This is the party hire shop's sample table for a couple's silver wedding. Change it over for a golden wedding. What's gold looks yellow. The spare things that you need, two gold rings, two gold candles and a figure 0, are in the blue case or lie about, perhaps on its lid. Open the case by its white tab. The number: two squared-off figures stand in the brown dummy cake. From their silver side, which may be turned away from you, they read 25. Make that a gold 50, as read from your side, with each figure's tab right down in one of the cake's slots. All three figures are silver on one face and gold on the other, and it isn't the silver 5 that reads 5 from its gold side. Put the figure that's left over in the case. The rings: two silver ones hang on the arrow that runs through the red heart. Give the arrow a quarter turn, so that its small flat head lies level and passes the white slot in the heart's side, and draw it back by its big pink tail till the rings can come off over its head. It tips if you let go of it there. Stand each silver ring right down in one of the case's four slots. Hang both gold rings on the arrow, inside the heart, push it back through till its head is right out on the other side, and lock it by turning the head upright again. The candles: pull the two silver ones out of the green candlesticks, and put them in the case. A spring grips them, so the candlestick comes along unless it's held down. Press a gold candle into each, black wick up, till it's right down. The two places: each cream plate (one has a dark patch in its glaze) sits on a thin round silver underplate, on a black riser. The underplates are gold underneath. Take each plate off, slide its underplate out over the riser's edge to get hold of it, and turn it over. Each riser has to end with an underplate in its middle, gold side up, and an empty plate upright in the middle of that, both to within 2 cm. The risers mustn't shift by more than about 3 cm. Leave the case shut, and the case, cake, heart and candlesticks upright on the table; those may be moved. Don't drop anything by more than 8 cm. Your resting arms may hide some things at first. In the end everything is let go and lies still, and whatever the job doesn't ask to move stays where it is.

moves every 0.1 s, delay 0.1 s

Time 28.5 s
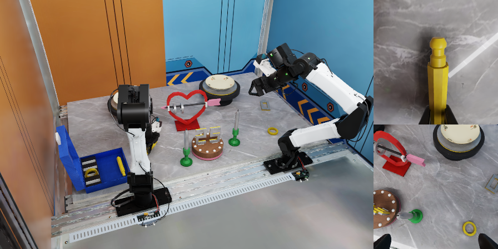C537 R570667524462573556583501556095 L456728503501600502589500454015

L501503498
L501503498
L501503497
L501503497
L501503497
L501503498
L501503498
L501502498
L501501498
L501501498
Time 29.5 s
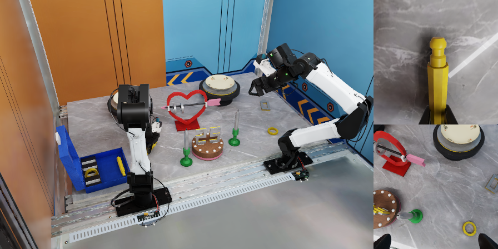C537 R570667524462573556583501556095 L456728503501600502589500454015

L501501498
L501501498
L501501498
L501501498
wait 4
L500500500500500500518
L500500500500500500518
L500500500500500500515
